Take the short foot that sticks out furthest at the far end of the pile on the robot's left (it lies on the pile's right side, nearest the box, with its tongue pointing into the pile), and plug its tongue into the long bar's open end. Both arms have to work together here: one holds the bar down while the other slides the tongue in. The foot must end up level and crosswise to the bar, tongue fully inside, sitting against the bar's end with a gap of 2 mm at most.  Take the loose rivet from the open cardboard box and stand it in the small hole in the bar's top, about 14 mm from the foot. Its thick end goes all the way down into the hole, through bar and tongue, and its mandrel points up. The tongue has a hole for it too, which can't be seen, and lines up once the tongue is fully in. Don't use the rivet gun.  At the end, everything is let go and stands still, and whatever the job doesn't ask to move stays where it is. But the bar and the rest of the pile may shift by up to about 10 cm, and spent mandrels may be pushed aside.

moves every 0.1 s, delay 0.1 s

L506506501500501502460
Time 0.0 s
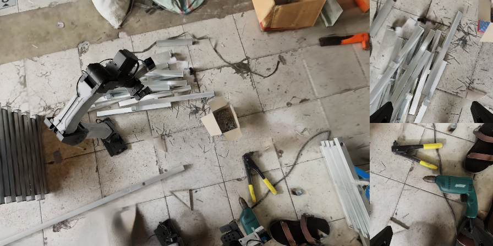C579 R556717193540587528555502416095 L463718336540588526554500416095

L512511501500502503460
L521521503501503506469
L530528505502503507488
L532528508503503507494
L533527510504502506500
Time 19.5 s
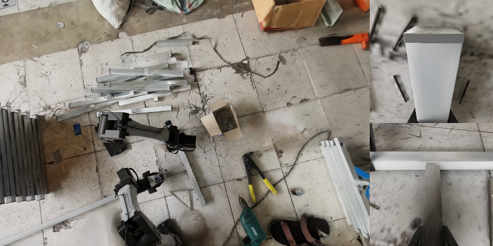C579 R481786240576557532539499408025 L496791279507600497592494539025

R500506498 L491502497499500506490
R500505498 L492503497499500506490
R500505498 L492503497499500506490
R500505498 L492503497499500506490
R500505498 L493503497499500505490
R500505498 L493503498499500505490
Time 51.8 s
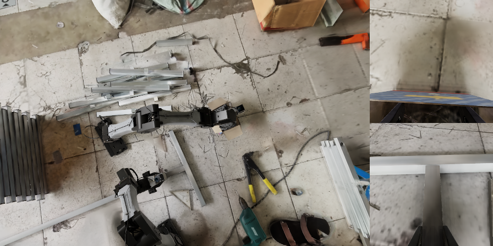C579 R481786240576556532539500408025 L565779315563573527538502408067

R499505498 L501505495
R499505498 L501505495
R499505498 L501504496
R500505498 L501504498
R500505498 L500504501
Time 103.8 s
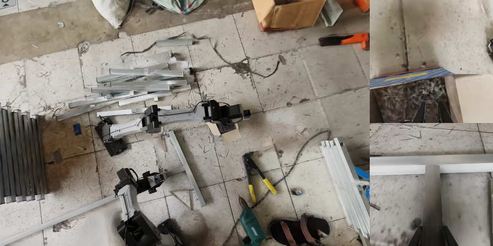C579 R481786240576556532539500408025 L561772303545589496513488402017

R499505498 L504508498500505500500
R499505498 L506506499500505500500
R499505498 L506507498500504500500
R499505498 L501508497500504502500
R499505498 L495508496499504504500
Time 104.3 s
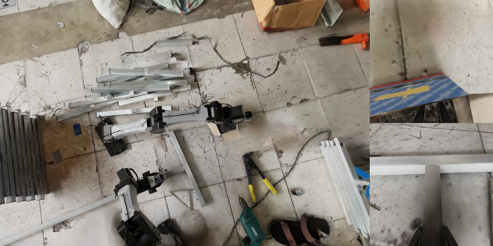C579 R481786240576556532539500408025 L564777303545589495511490401017

R499505498 L496505496499504503500
R499505498 L496505496499503503500
R499505498 L494506496499503503500
R499505498 L494505496499503503500
R499505498 L495503496499503503500
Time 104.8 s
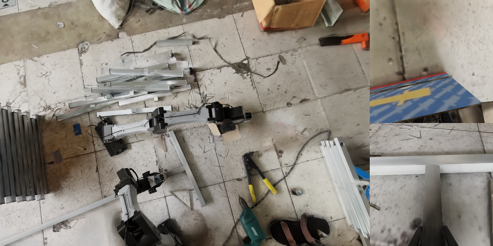C579 R481786240576556532539500408025 L563781303542591495510490401017

R500505498 L497497496
R500505498498501502490 L498496496
R499505498 L496499496
R499505498 L495500496
R499505498 L496500496
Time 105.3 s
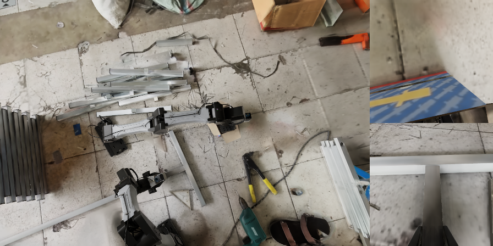C579 R481786240576556532539500408025 L563781303541591495510490401017

R499505498 L497499496
R499505498 L499499497
R499505498 L500499498
R499505498
R499505498
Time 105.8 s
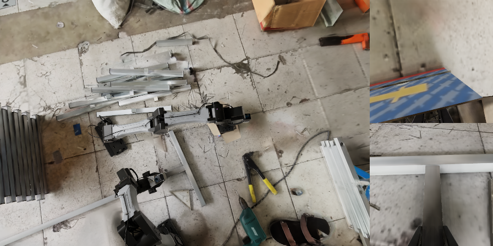C579 R481786240576556532539500408025 L562781302540592493508489401017

R499505498
R499505498
R500505498
R499505498 L500501500
R499505498 L500502499
R499505498 L500504499
R499505499 L500506498
R499505498 L500506498
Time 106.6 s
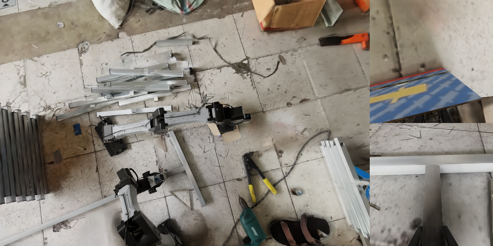C579 R481786240576556532539500408025 L562782302539592493508489401017

R499505498 L502498498
R499505498 L501499498
R499505498 L501501498
R499505498 L500502498
R499505498 L500503498
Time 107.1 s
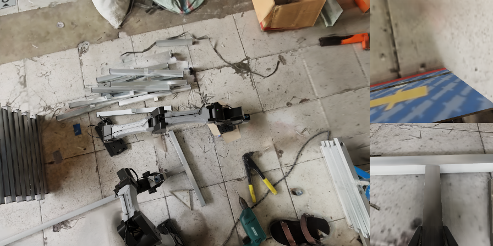C579 R481786240576556532539500408025 L562783302539592493508489401017

R499505498 L499503498
R499505498 L499504498
R499505499 L499504498
R499505498499501502490 L499504498
R499505498 L498504498
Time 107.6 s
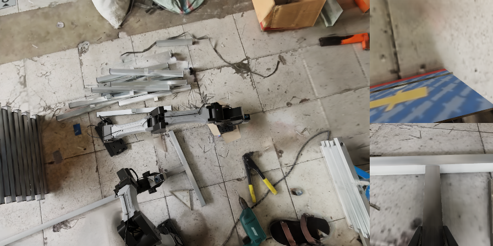C579 R481786240576556532539500408025 L562783302540591493508489401017

R499505498 L498504498
R500505498498501502490 L498504499
R500505498498501502490 L498504499
R499505498 L498504499
R499505498 L498504499
R499505498 L498504499499500501484
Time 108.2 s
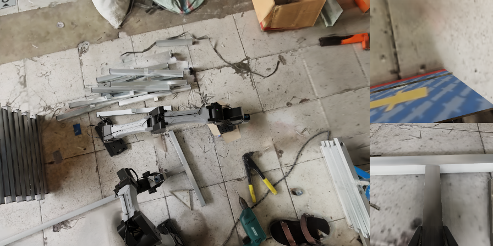C579 R481786240576556532539500408025 L562783302541591493508489401017

R499505498 L498504499499500501484
R499505498 L497503498499500501495
R499505498 L495503498500500502494
R499505498 L495503499500500502494
R499505498 L495503499
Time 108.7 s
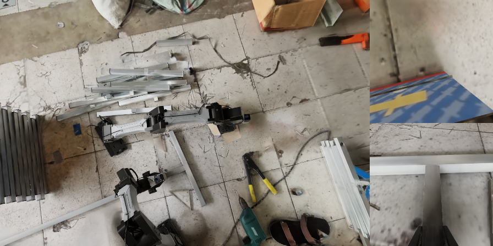C579 R481786240576556532539500408025 L563783302542590493507489401007

R500505498 L494503500
R499505498 L494503499
R499505498 L494504499500500503494
R499505498 L494503499500500503494
R499505498 L494503500500500503494
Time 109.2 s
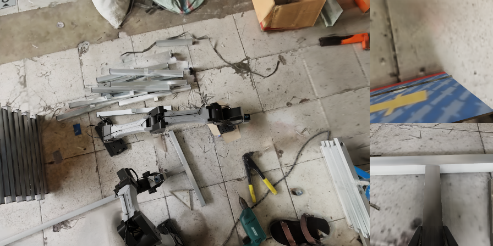C579 R481786240576556532539500408025 L563783302543590493507489401007

R499505498 L494503500500500503494
R499505498 L494503499500500503494
R500503499498501502521 L494501499500500503494
R500500500498501502522 L494498499500500503494
R499500500499501502519 L494491500
R500497500 L495484500500500501494
R500491501 L496471500500500497494
R501486501 L496462499500500495494
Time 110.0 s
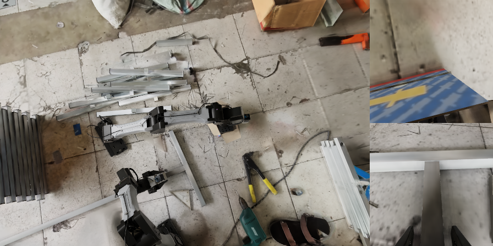C579 R480787239575558531538500408045 L562783302541591493508489401007

R502479501499498502500 L494446498501500492494
R503472502500497504500 L494431497501500490494
R502469502500496505500 L496428498501500488494
R509470502500492509500 L495429495500501486494
R514474502499489512500 L489438492500503487494
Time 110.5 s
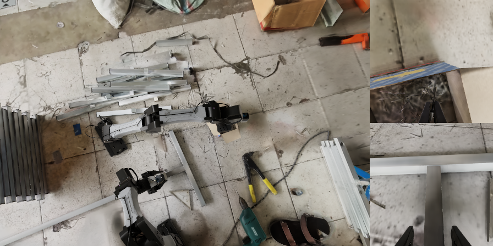C579 R480783240572561533540502408045 L558773302543590493507489401007

R519476504500485516500 L488446489499504486494
R518475511502483519500 L492447488500505484494
R515477514502480521500 L493452485500506481494
R513479516502478521500 L492456480499508479494
R511480517502476521474 L489461475499510477494
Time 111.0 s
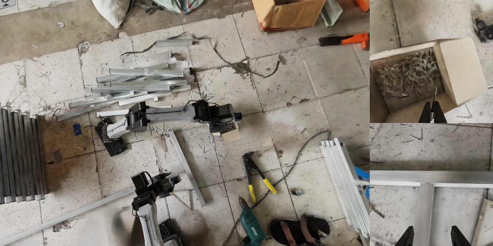C579 R491776238553575539548511413045 L549766298547588490503487401007

R510480517503475521474 L491460472499511474494
R508479516504475521486 L490461470498511472494
R506478515505475520500 L490461468498512470494
R499481513506478515500 L498460475499510473494
R498480513507479514500 L499462474499510473494
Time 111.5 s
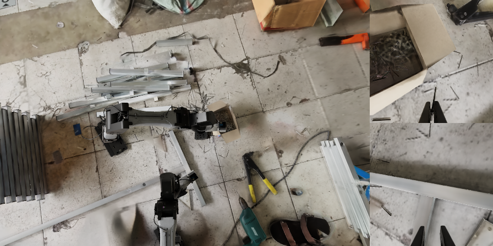C579 R500773240524586544557525422020 L536767288557580481490483402007

R501476514508480514500 L497465473498510473494
R504473515509482514500 L491471472498510475494
R506471515510483513500 L490472469498510475494
R503474514509482513500 L492470468498510473494
R503478512507482513500 L488472466497511472494
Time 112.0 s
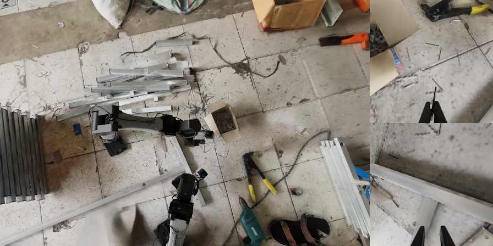C579 R505770241501588548562538431020 L527770278567569472477483404007

R501480510507485509500 L497468475498508475494
R500479510508484510500 L498466474497508474494
R501479509508484511500 L497465472497509473494
R504479510508484512500 L490470468497510473494
R504479509508484513500 L488472465496511472494
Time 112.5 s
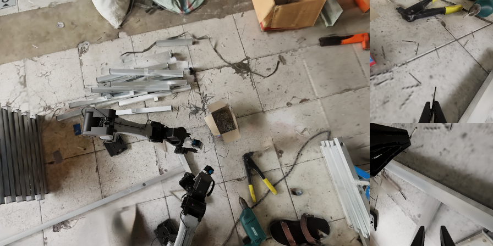C579 R508768242481586548562548438020 L517773268573557463465485408007

R500479507508483513500 L491469467496511470494
R499479507508484512500 L495467471496510471494
R497480506508487509500 L499466475496509472494
R496481505508489507500 L501469478496508475494
R496481505508492505500 L500475481496507478494
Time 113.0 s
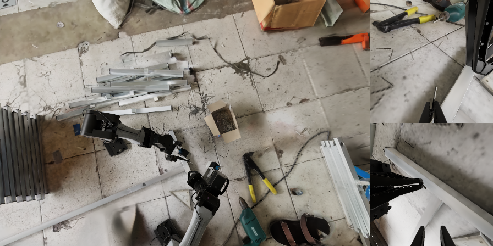C579 R510767243462581545561558446020 L509774257578541452451491413007

R498482505508493503500 L501476484497506481494
R499483506507495502500 L502475486497505482494
R500483506507495502500 L502475488497504484494
R500484507507496501500 L501478489497504485494
R501484506507497501500 L500481490498504487494
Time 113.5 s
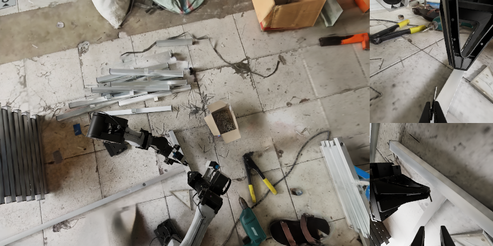C579 R510766243457578544560562450020 L507774253579531447445495416007

R500487505506498500500 L500482490498504487494
R500490503504498500500 L501482490498504488494
R500493502503499499500 L502482492498503489494
R500495501 L503481494498503490494
R501497500 L504481495499502491494
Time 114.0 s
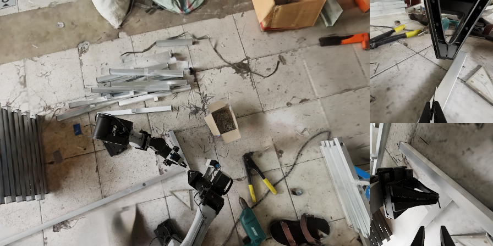C579 R510763245454576547561565455020 L506774251579526444443497418006

R501498500 L504482495499502492494
L504485496499501493494
L504485496499501493494
L503486497499501494494
L503490498500501496494
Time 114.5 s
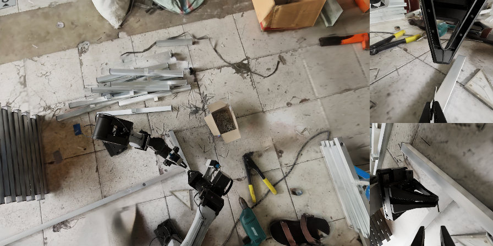C579 R510762245455575548561565455020 L506772250579522443442499419006

L503493499
L502494499
L502495499
L501496500
L501497500
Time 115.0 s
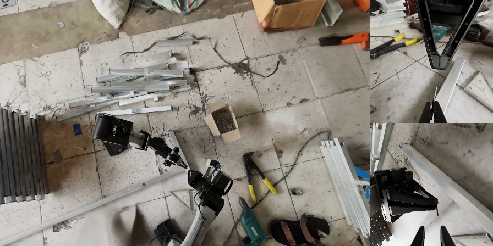C579 R510762245455575548562565456020 L507770250579520442441500419006

L501497500
L500497500
hold
hold
L500503500
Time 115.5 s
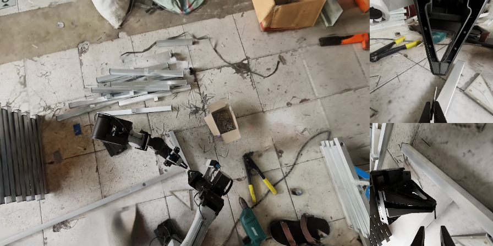C579 R510762245455575548562565455020 L507769250579519442441501419006

L500504500
L500503500
L500502500
L500502500
hold
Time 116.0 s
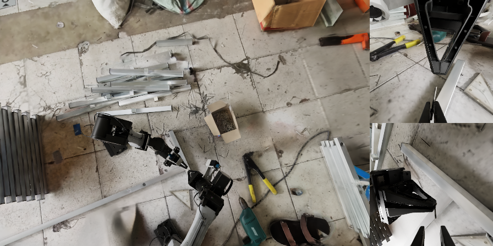C579 R510762245455575548561565455020 L507769250579520442441501419006

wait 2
R500502501501502499500
R500503501503503498500
R501505503507506496500
R503506506511509493500
R504506510513511492500
